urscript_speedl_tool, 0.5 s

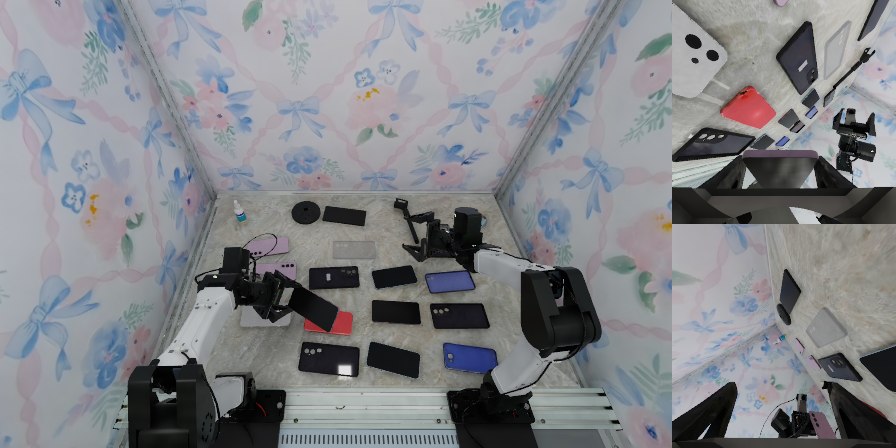R 216 730 554, -74 39 54, 4 84 -55, 91. L -117 751 353, 71 67 24, 35 -63 69, 68. Camera 885, 0 78 63, 100 0 0

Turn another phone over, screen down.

speedl(in_tool([-0.168, 0.035, -0.050, 0.41, -0.79, -0.74]), a=5) # right
rq_move(1) # right
speedl(in_tool([-0.011, 0.187, 0.152, -0.54, -0.38, 0.52]), a=5) # left
rq_move(179) # left
